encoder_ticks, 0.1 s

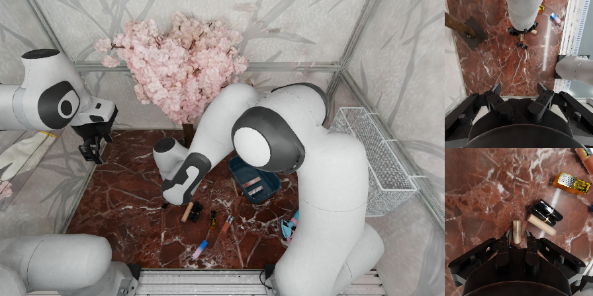R joints 27 25 23 -132 -21 153 98, 319 105 41, -1 0 -100, -97 -23 1, 33. L joints 1 -41 0 -152 1 112 44, 333 311 329, 1 2 -100, -100 -2 -1, 85. Camera -117 -76 872, 65 0 -76, 0 -100 -1
2356,2337,2307,551,1813,3791,3165,33,2057,1585,2043,314,2055,3321,2548,85

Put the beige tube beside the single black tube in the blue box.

2366,2350,2295,557,1797,3803,3171,33,2057,1585,2043,314,2055,3321,2548,85
